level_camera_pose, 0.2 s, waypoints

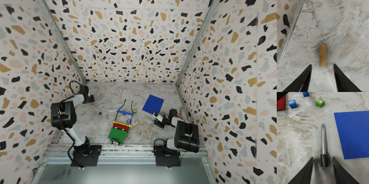R 193 854 369, -61 72 34, 49 0 87, 47. L -449 812 559, -16 87 47, 94 0 33, 54. Camera 872, 3 76 64, 100 -4 0
R548714342439572534549500587047 L388703390484587547594500533054

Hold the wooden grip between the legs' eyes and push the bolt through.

R549715343442574534550499587048
